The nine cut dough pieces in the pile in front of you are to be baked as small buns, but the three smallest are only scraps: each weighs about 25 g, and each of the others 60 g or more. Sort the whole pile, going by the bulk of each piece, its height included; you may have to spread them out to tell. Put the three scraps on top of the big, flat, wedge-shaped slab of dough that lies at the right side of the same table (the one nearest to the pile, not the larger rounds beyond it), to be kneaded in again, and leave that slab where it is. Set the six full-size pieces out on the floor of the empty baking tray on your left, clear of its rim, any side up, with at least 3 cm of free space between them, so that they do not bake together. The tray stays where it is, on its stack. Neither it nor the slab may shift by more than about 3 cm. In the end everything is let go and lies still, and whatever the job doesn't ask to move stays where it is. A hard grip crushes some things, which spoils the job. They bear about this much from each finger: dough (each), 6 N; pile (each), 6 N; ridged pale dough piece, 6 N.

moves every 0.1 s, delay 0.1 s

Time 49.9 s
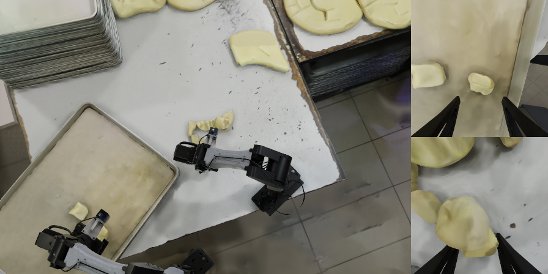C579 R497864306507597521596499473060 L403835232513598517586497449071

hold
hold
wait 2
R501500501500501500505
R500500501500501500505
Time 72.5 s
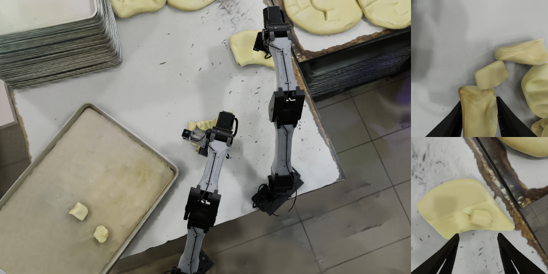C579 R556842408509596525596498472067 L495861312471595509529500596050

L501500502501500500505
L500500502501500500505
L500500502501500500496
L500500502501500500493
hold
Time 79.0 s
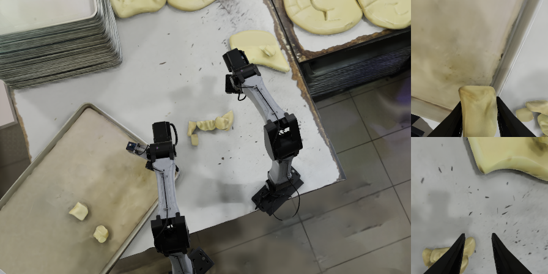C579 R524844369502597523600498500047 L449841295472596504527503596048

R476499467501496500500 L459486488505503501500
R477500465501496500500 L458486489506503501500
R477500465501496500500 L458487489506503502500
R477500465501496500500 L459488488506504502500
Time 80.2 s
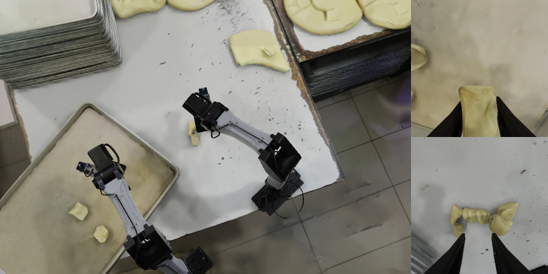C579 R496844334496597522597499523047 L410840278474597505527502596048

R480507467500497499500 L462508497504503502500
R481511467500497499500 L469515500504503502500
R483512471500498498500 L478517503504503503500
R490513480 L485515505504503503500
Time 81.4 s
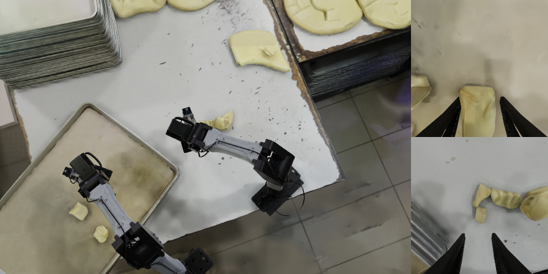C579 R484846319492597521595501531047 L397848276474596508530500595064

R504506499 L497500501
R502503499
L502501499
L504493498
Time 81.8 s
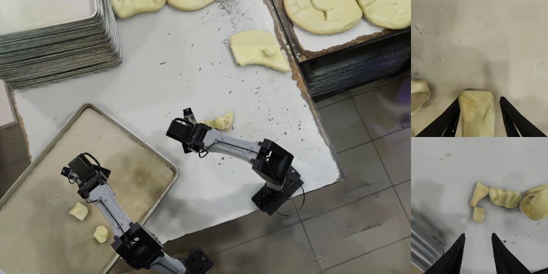C579 R485847319494598521595499530047 L396848276473596510530499595064

L505485498
L508475497
L510467496
L509460498
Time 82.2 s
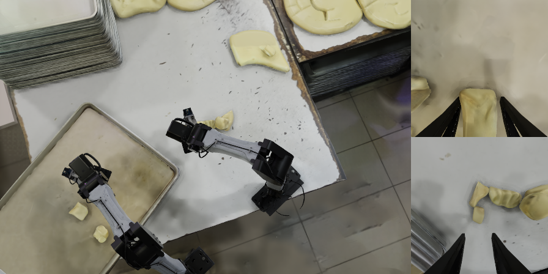C579 R485847319495598522595499530047 L397848275474596508530500595064

L508457500503500502500
L508461500502500502500
L508468499
L509473499
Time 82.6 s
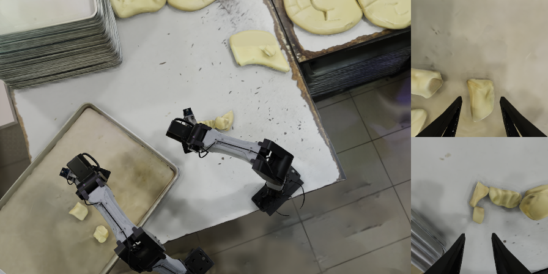C579 R485847319495598522595499530047 L398840274474596509530500595064

L509474499
L508473500
L507471501503500503500
L507471502503500503500
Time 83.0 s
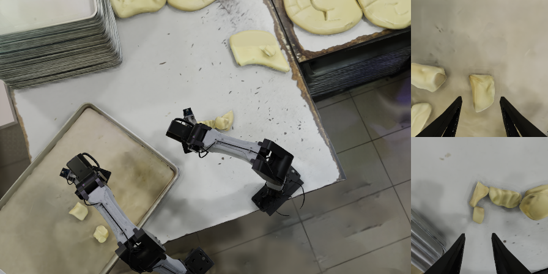C579 R485848319495598522595499530047 L399839273475597507530501595064

L506475502503499503500
L505478503503499502500
L504481502502499502500
L504481502502500502500
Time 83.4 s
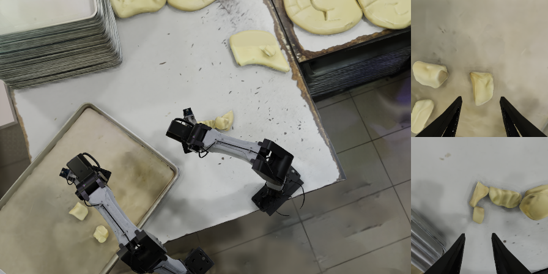C579 R485848319495598522595499530047 L400836273475596508530500595064

L504482503502500503500
L504483503502500503500
L503484503502499503500
L500487501
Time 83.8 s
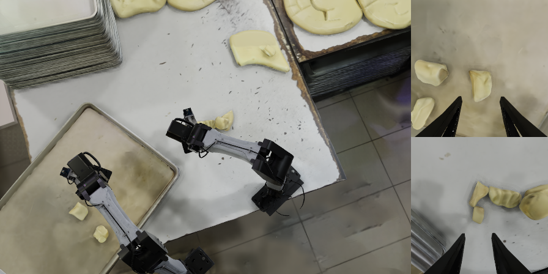C579 R485848318495598521595499530047 L401833274474596509530499595064

L499494499
L499500498
L499503498
L500503499
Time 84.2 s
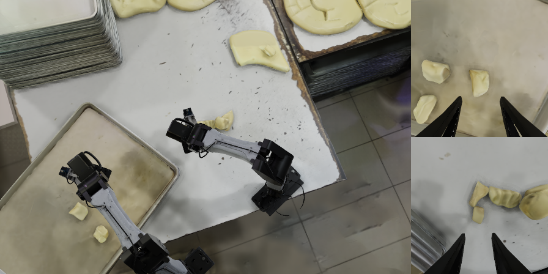C579 R485848318495598521595499530047 L401831274472596510529499596064

L500503499
L500503500
L500503500
L500503500
L500503500
L500503500
L500503500
R499508502 L500503500
R498516503 L500503500
R498525505 L500503500
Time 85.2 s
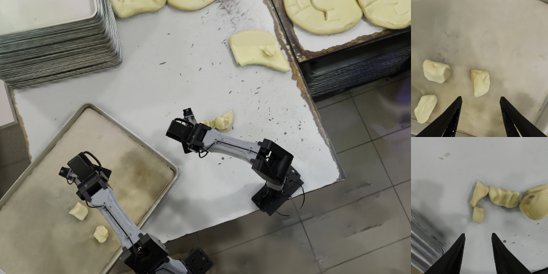C579 R485848318495598521595498530047 L401831274472595509529499596064

R498528506 L500503500
R496524507 L500503500
R494519507502499503500 L500503500
R494515508502499503500 L500503500
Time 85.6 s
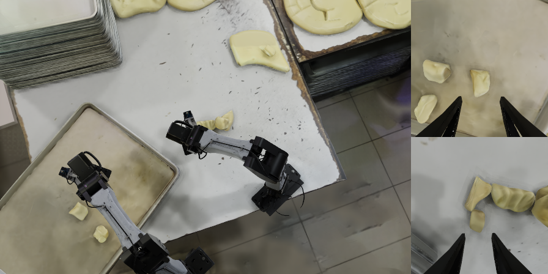C579 R485857318497598520595496530047 L401831274472596509529499596064

R495511508501499503500 L500502500
R496509508
R498509507
R499510505
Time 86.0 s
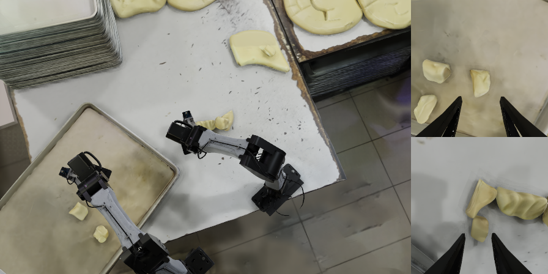C579 R484860320495598521595498531047 L401831274472596509529499596064

R499509504
R499508504
R499508504
R500506504
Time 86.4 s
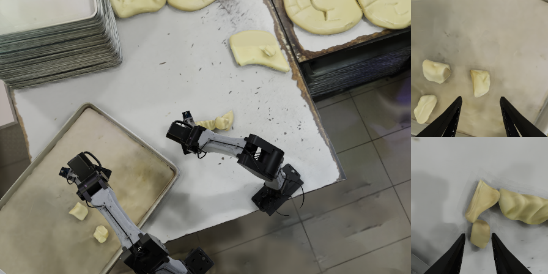C579 R484862320495598521595498531047 L401831274472596509529499596064

R500505503
R500503503
R500502503
R500502502
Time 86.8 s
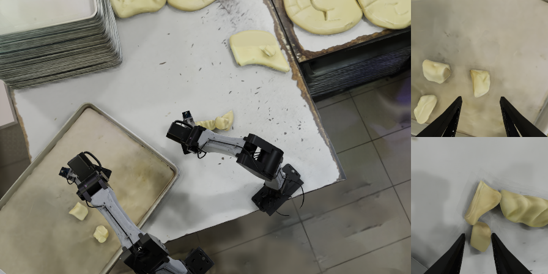C579 R483863320495598522595498531047 L401831274472596509529499596064

R501502502
R501502502
hold
hold
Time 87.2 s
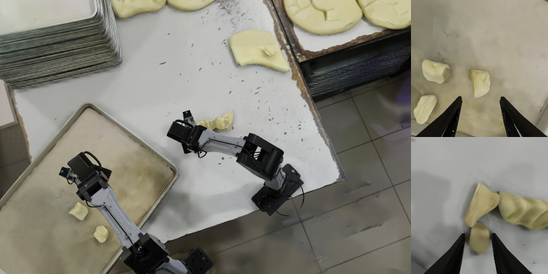C579 R484864321495597522595498531047 L401832274472596509529499596064

hold
hold
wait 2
R500500499500501500495
R500500499500501500495
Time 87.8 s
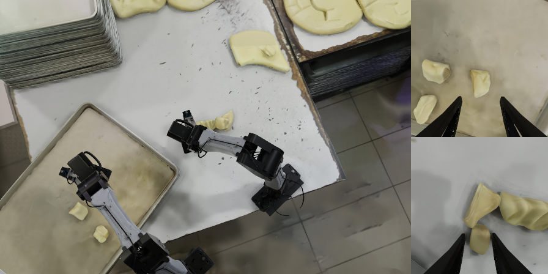C579 R484864321494598521595499531046 L401832274472596509529499596064

R500500499500500500495
R500500500500500499495
R500500500500501500495
R500500500500501500495
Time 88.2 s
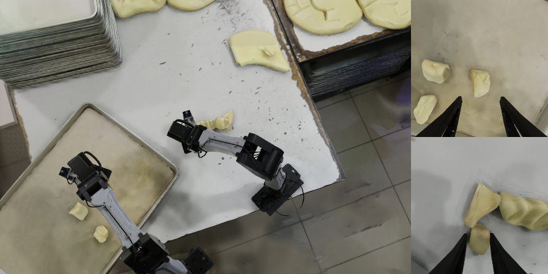C579 R484864321494598521595499531039 L401832274472596509529499596064

R500500500500501500495
R500499500501500500495
hold
hold
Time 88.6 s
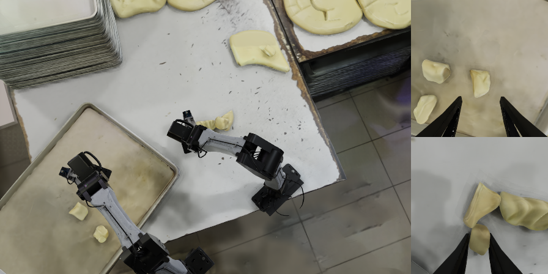C579 R484864321494598521595499531033 L401832274472596509529499596064

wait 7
R501500501500500500505
R501500501500500500505
R500500501500500500496
R500500500500500500494
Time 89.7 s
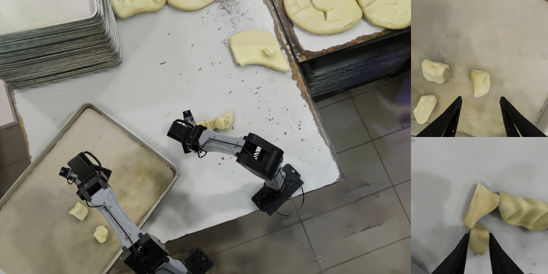C579 R484864321494597522595499531035 L401832274472596509529499596064

hold
hold
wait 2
R500500500500500500505
R500500500500500500505
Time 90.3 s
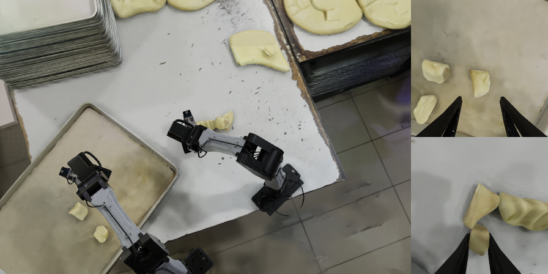C579 R484864321494597522595499531032 L401832274472596509529499596064

R500500500500500500496
R500500499499500500494
hold
hold
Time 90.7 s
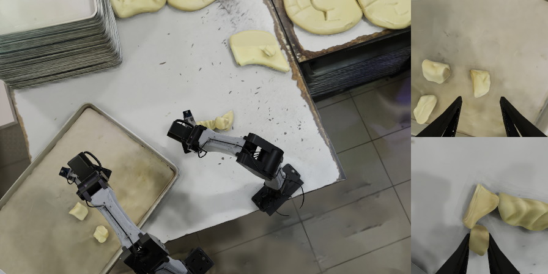C579 R484864322495597522595498531030 L401832274472596509529499596064

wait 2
R499500499499500500505
R499500499499500500505
R499500499499500500496
R498500499499500500494
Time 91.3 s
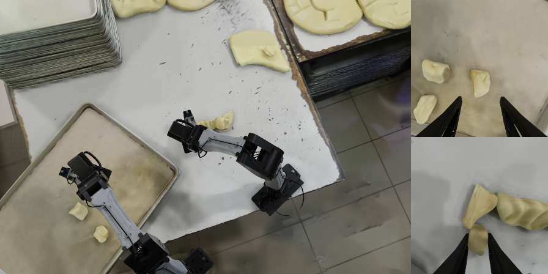C579 R484864322495597522595498530033 L401832274472596509529499596064

R498500499
R498500500
R498499500
R498499501
R498499501
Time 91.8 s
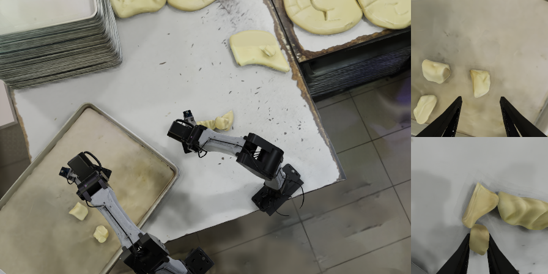C579 R484864321495598521595498531029 L401832274472596509529499596064

R498500501
hold
hold
R499500501501500501505
R499500501501500501505
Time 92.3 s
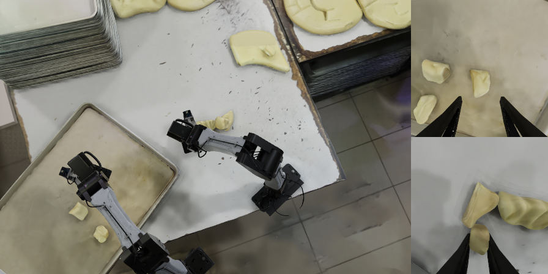C579 R484864321495598521595498530029 L401832274472596509529499596064

R499500501501500501496
R499500501501500500494
R500500500
hold
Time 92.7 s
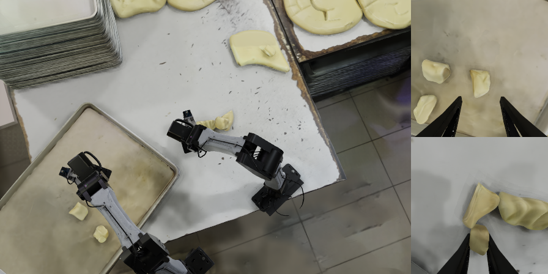C579 R484864321495598521595498530028 L401832274472596509529499596064

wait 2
R500500500501500500505
R501500500500500500505
R501500501500500500496
R502500501500500500494
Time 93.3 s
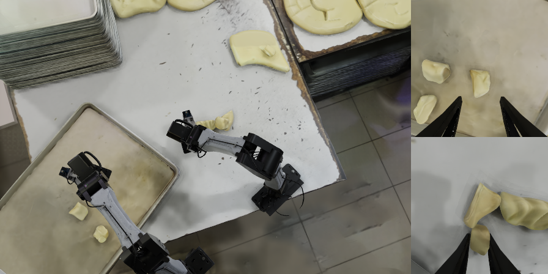C579 R483864321494598521595499530031 L401832274472596509529499596064

R502500501
hold
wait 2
R501500500500500500505
R501500499500500500505
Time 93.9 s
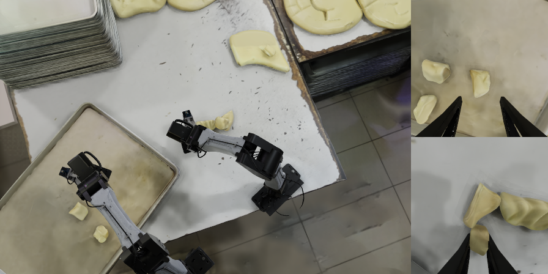C579 R483864321494597521595499530027 L401832274472596509529499596064

R501500499500500500496
R501500500500500500494
hold
R502500499
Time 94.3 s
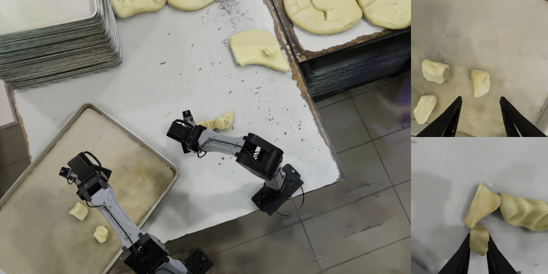C579 R483864321494597522595499530027 L401832274472596509529499596064

R501500499
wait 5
R501493499
R501486500
R500469500
R497452501
R493445503501500503500
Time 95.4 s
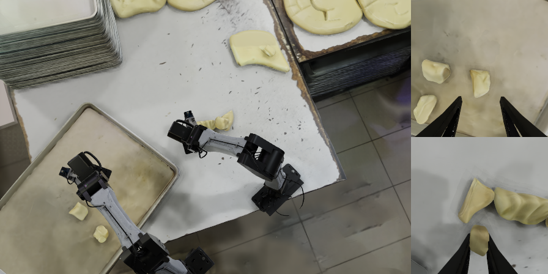C579 R486861320497598520595496530027 L401832274472596509529499596064

R493447504502500503500
R498464501
R501478500
R501487500
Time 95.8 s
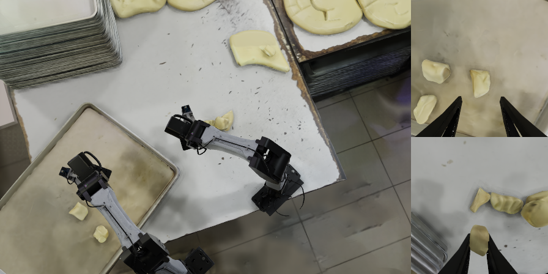C579 R484848321494597522595499530027 L401832274472596509529499596064

R498489502
R494488504501500503500
R492488505502500504500
R491488505502500504500
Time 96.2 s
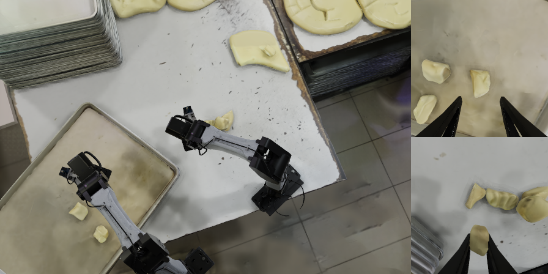C579 R486848320498598520595496530027 L401832274472596509529499596064

R490488504502500504500
R492490504502500504500
R496494502
R499497501
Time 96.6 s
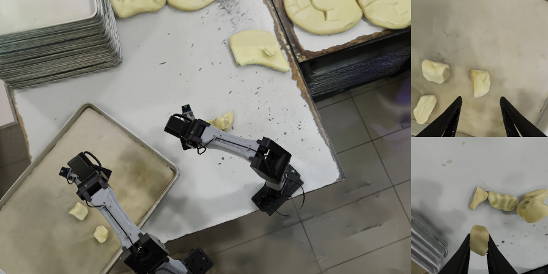C579 R484846321495598521595498530027 L401832274472596509529499596064

hold
hold
hold
R503500507 L507500503501503500515
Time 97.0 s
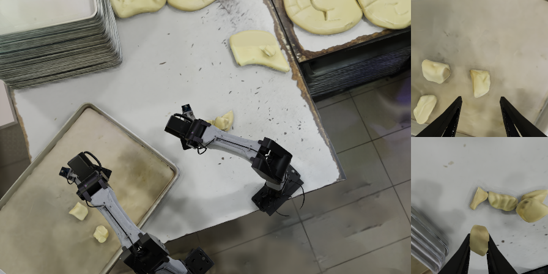C579 R484845321495598521595498530027 L401832274472596509529499596064

R507500514 L514500507501505500515
R514499526 L527500513501508500508
R518499534501499501500 L535494519503511501500
R519498536 L538489521504512503500
